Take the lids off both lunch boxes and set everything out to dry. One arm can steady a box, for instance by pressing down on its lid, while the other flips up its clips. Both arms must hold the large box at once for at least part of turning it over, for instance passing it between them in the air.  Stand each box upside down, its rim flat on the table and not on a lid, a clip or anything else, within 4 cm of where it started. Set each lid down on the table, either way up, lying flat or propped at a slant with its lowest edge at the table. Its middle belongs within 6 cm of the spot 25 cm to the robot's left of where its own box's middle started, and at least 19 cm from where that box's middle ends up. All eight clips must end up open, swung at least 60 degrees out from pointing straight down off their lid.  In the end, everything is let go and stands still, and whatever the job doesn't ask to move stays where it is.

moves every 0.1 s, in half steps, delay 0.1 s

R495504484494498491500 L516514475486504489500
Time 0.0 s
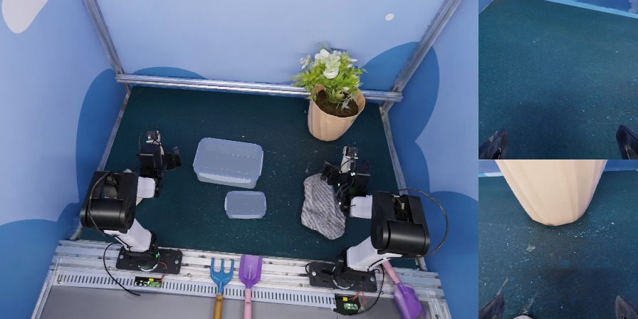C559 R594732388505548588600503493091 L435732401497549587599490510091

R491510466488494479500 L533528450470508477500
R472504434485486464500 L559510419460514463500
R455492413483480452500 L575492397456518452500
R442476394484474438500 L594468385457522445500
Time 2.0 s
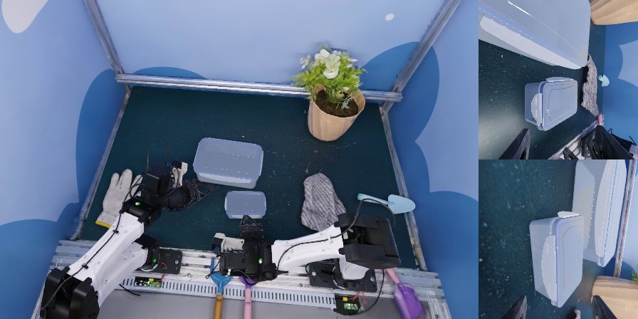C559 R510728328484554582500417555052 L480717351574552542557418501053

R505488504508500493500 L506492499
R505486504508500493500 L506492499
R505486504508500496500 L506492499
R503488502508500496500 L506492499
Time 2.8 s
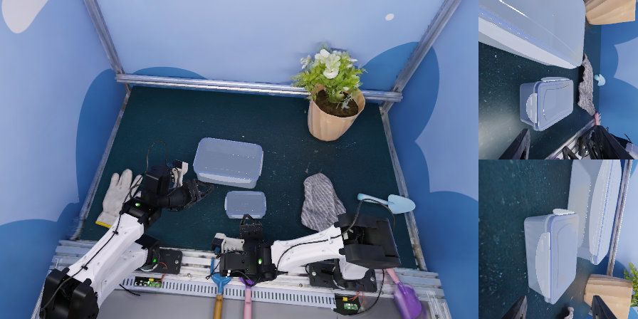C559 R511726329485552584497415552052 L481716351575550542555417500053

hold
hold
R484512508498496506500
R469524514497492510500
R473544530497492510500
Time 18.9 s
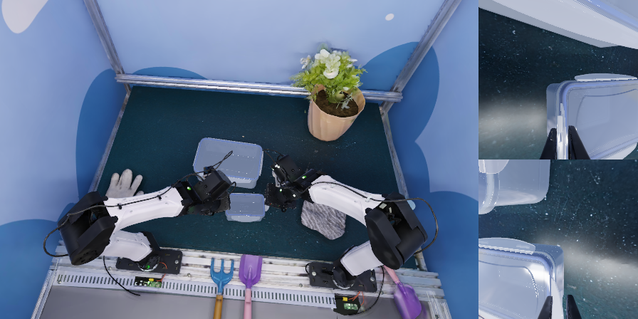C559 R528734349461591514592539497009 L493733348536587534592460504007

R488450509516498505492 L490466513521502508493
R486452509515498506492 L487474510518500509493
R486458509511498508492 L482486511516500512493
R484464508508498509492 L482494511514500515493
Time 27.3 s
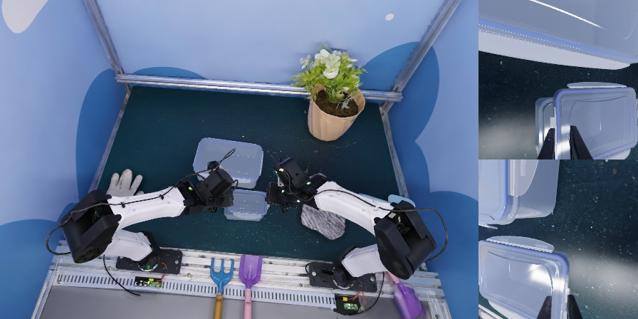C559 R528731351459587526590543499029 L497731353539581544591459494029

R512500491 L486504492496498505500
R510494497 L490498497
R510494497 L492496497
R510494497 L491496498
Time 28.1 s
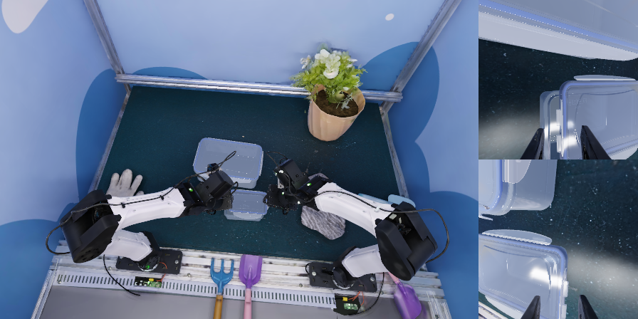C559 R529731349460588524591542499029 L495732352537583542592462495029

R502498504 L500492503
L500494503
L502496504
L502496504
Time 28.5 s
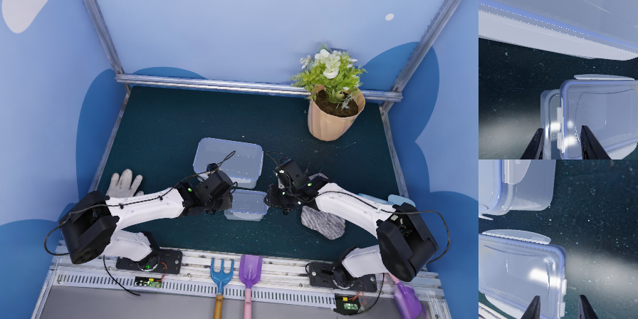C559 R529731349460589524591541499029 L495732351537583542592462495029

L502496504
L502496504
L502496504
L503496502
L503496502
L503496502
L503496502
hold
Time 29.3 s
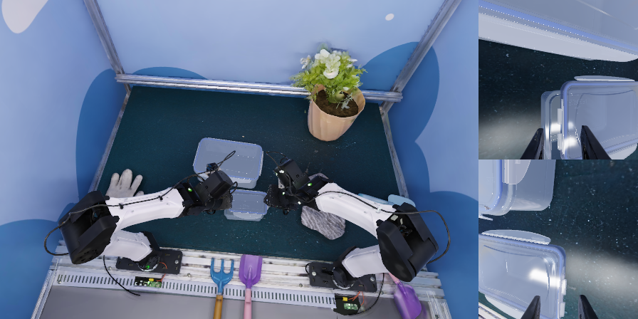C559 R529731349460589524591541499029 L495732352536583543592462496029

hold
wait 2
R496504502499500502495 L507504500498506499495
R494508505497500500495 L514506501497512498495
R495516504494500498500 L512512504496510499500
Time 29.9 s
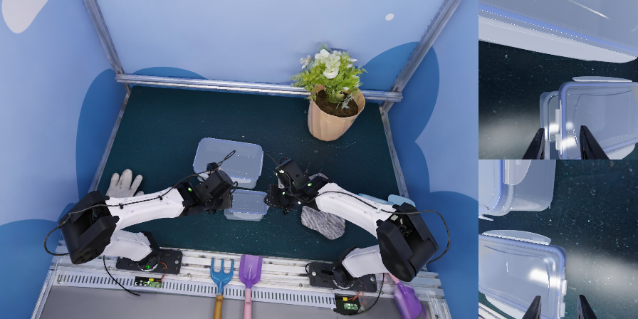C559 R529731349460588525591542499025 L495731352537583542592461495025

R498524503492500497500 L505518506494508501500
R499520502492500497500 L502516504496506502500
R499512502 L503510500497506500500
R498506503 L505506496497506500500
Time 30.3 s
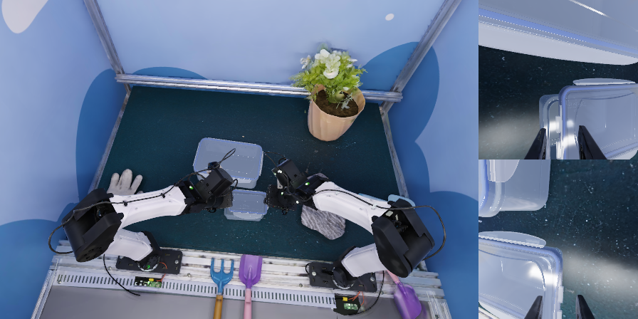C559 R529734349462590523592540498025 L495733353537583541592461494025

R498506503 L505506496497506500500
R498506503 L504506498
R499506502 L504508498
L502506497
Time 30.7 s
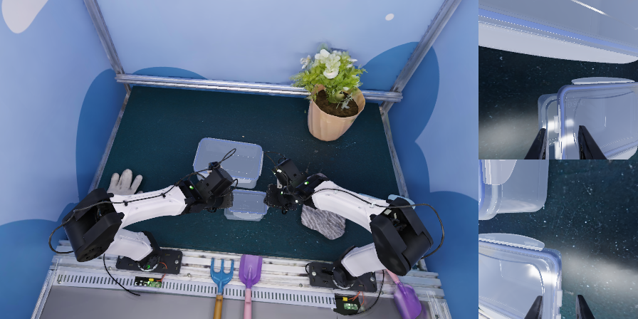C559 R529734350462590522592539497025 L496733353538584540592462493025

L503504500
hold
hold
hold
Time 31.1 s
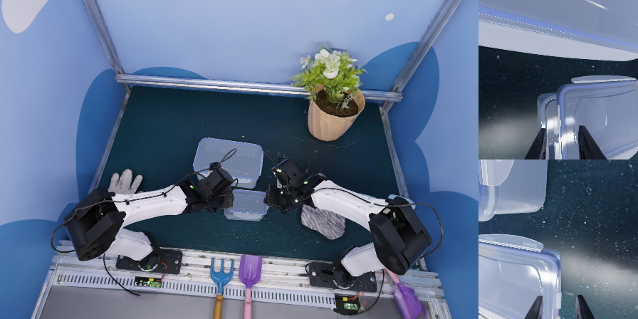C559 R529734350462590522592539497025 L496733353539584539592461492025

hold
R500500500500500500475 L498500499500500500475
R500500500500500500475 L498500499500500500475
R500500500500500500492 L498500499500500500492
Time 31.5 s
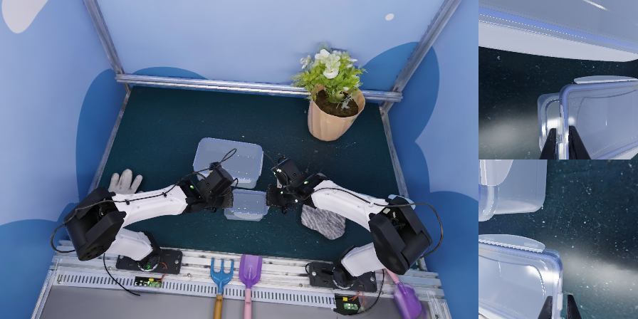C559 R529734350462590522592540496008 L496733353538584539592461492007

R500500497500498500493 L500500497500500500493
R500500497500498500493 L500500497500500500493
R500500497500498500493 L500500497500500500493
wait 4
R507492490497498498493 L495494494498500503493
R516484485494500495493 L490488490494500508493
R513464490495506494493 L489472484494504508493
R514450495496510495493 L491458478494510508493
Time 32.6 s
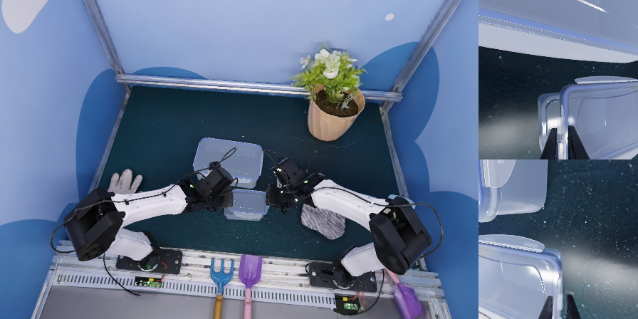C559 R529733350462590521592539495008 L496732353537584538592462493007

R473448500502518497493 L460462473496520505493
R433452502507526500493 L428474466496532505493
R390468497508528499493 L390494457496542502493
R368486496507530498493 L373512452494548501494
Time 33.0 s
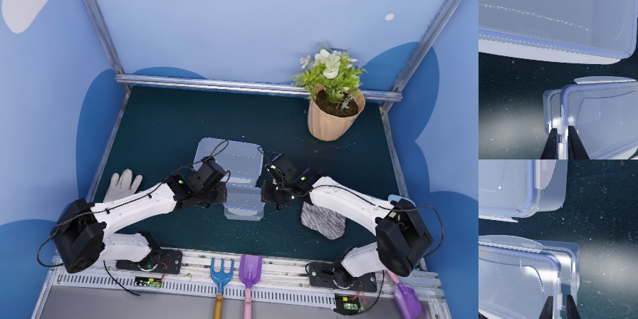C559 R520725349463590524591540492007 L486723353541582540591460489007

R366504492505528496493 L376524449496548499494
R377510490505526494493 L390524447496548495494
R383512489506526492493 L398522456500546493494
R383514489507526490493 L400520463506546492494
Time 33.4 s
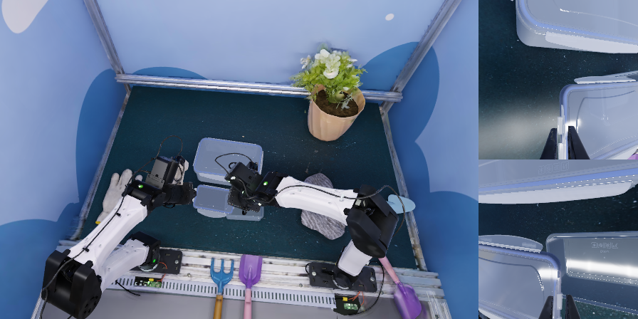C559 R495726346466590528591538487007 L462725352544581538590459483007

R388520489507524490493 L403522472509544494494
R394524488506524492493 L406526482512544497494
R406528492501518496493 L416530499510536500494
R414530498500514497493 L418530516509526504494
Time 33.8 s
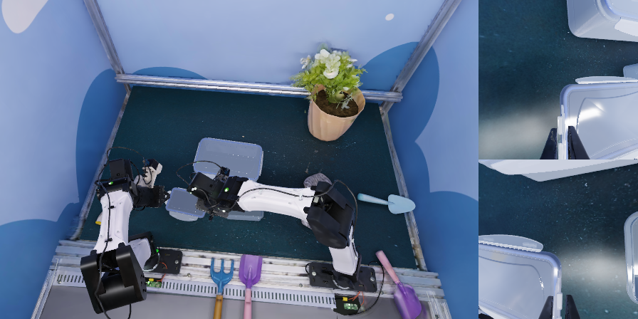C559 R473729343469590530591537481007 L441730352546581536589460478007

R439538514496506502493 L446532532502516504494
R452544527494500505493 L463536542495506504494
R475548534492500504493 L489538542492504501494
R482550534491498506493 L497540538489502502494
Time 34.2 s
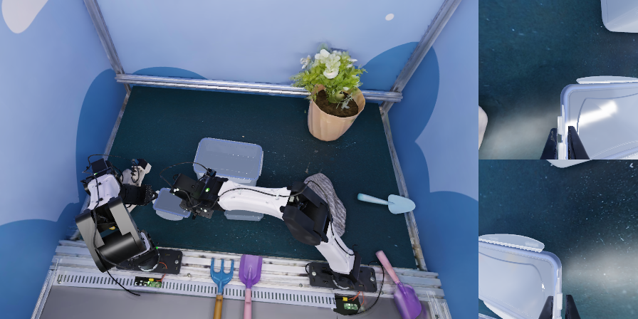C559 R465735347468591528589538477007 L433737356546583531589460476007

R490542517496500502493 L506532515493506500494
R494534505500502500493 L509524494498508496494
R493528490 L508518476499508494494
R495530484 L509520462498508493494
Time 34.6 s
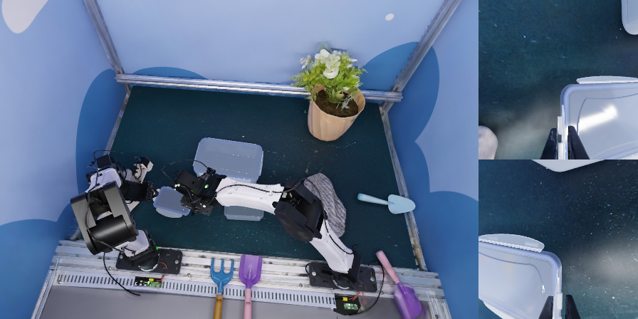C559 R464739350467591526589539475007 L432741359545585529589461476007

R494534475 L511522456498510493494
R495538474502506497493 L513520457500512493494
R498538476506506495493 L513518462503512492494
R498538479509506494493 L512516467509512492494
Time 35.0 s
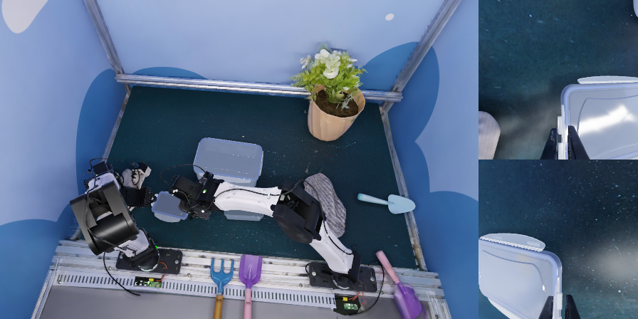C559 R462741345467591526589540476007 L430744355544585530589461476006

R500540483512506494493 L514516468512512491494
R502544481513504492493 L515518466513512490494
R507546480513502490493 L520514467508508489494
R510546480508500489493 L522516464502506487494
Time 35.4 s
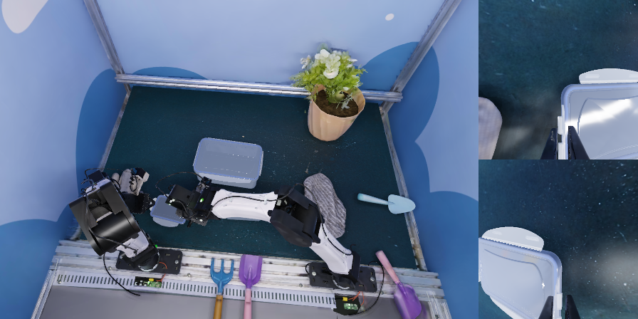C559 R461743342468589532589540478007 L429747352546582535589462474006

R514542485506500489493 L523512470498504489494
R516536489503500490493 L524508475497504488494
R518530493503500490493 L528504479494504488494
R518526496501500488493 L529502482491504488494
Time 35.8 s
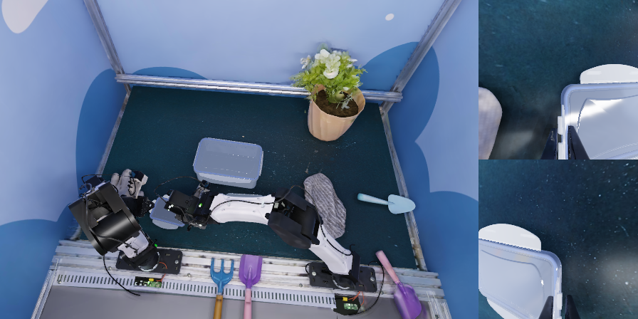C559 R461744342468589533589540479007 L429747351546581536588461474006

R517522500502500491515 L528498486493504490516
R516518505502502491515 L527496490496506492516
R516518505502502491512 L526496489494504491513
R515518504500502493500 L521496488494502491500
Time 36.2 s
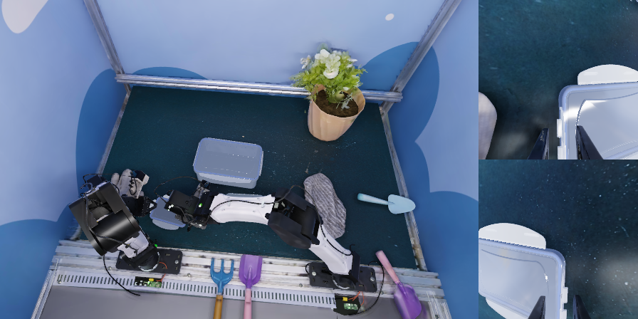C559 R461744342468589533590539480020 L430747351547581535588462471021

R514518501500502493500 L517496488494500491500
R514518501500502493500 L517496488494500491500
R514518501500504493500 L517496488494500491500
R514518501500504493500 L517496488494500491500
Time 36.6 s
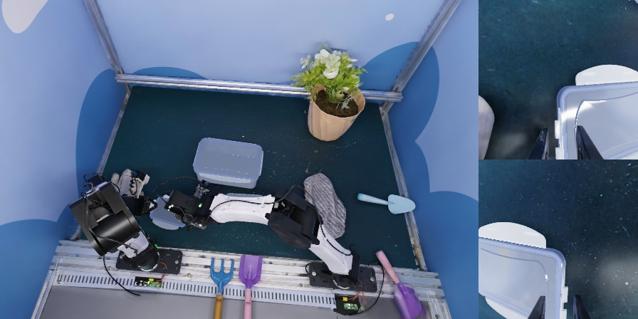C559 R461744341468589533590539481020 L430747351547581535588461471021

R514518501500504493500 L514496491496500492500
R514516501502504494500 L512498494498500493500
R512512501502504494500 L510498497
R510508503 L508498499
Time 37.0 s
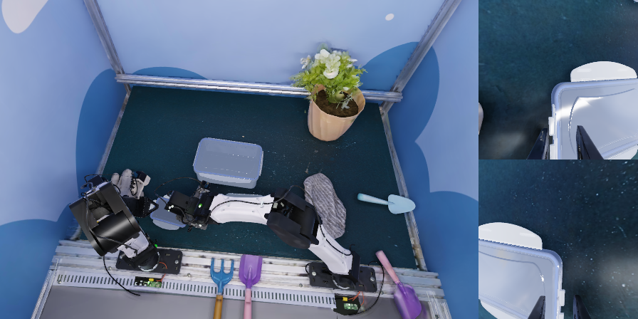C559 R462746341470590533591537480020 L431747350549580533587459472021

R506504502 L506500499
R503502502
hold
hold
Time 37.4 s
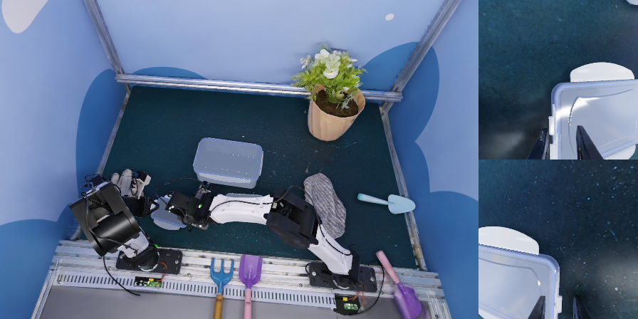C559 R463746342472590534591536480020 L432746350550580534586458472021

hold
hold
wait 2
R508488493498500496507 L502478487495502496508
R514476488498500493507 L506458472490504493508
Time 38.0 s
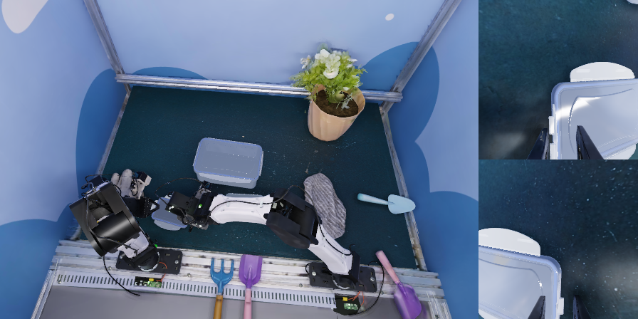C559 R463746342472590534591536479024 L432746349551580533586457472025

R518448489499498494500 L490440483497502498500
R513416492504496498500 L473432500505500504500
R523384502515488504500 L476454502502498507500
R529352514526480512500 L485478496498500503500
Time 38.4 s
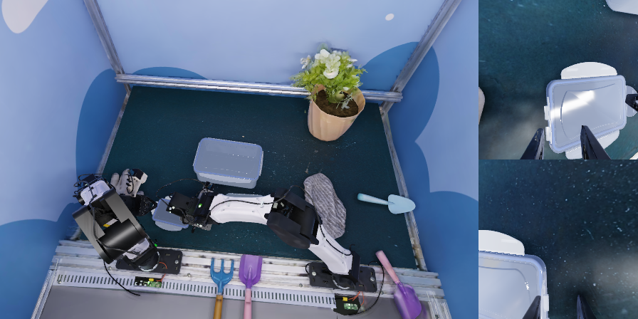C559 R468745341479592533593529479027 L430738349550579535586458473029

R558330523540466513500 L512494487493508510506
R583328533553456510500 L527498488491516518506
R608338536561448506500 L568492486494536538500
R623346543566444502500 L599492482496550552500
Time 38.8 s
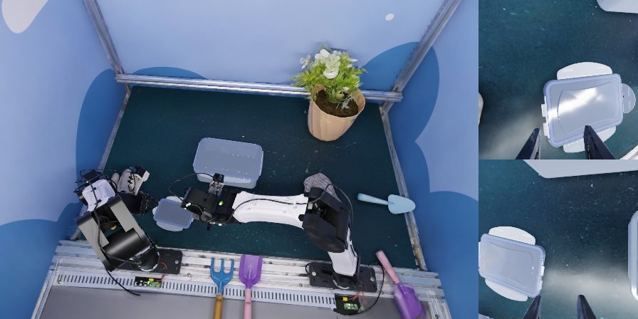C559 R483726341471585544595531502027 L436736348548583529585463463034

R624358538566438505540 L637486478503572565500
R617366531567434508540 L653482483511582571500
R626388520570424510540 L657478481515594574500
R633404510573414510524 L654468498521598571500
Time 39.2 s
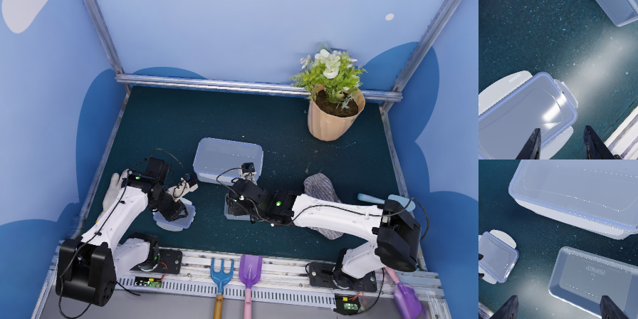C559 R510712346459572556590525534076 L466733338532595504550487414034

R654422511584410505514 L652466507523594565500
R662426514595410504500 L651466506524592558500
R644444521579436502500 L624470508521568538500
R614458521560458500500 L600476510516546522500
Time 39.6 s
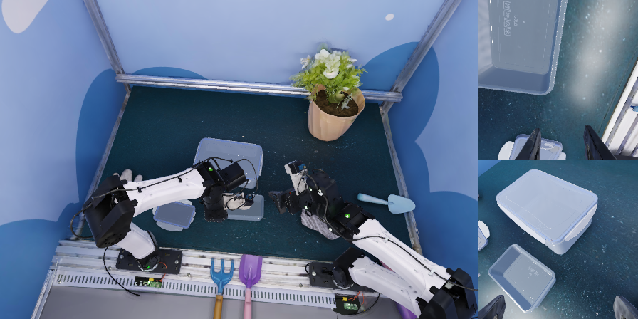C559 R547707354448552567582509556089 L496729336506600500500500400034

R534462501540460500500 L542488514512522514500
R488464486529460502500 L510492517510510510500
R462460481525462504500 L492496517508506509500
R470462487521474506500 L495496516510504507500
